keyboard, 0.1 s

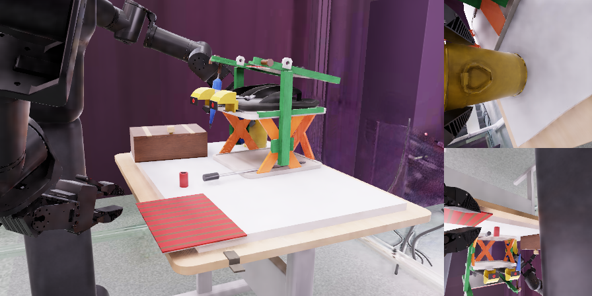R -213 297 743, 38 28 88, 14 -96 25, 23. L 132 259 1368, 63 74 -23, 34 0 94, 92. Camera 336, 0 24 97, 100 0 0

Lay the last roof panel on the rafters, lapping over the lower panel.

R> d7 f5 s10 i2 l1 x1 L> x41
